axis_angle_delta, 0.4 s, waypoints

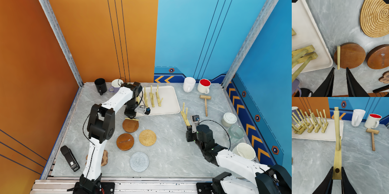R 307 -205 89, 85 15 -51, 18 -98 1, 18. L 398 139 69, -1 3 -100, -99 16 2, 28. Camera -129 51 874, 65 0 -76, 0 -100 0

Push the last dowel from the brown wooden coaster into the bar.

right gripper: 0.0
left position: 0.6 -0.8 -0.4; rotation: -0.93 -0.20 -0.31 1.7; gripper: 2.8
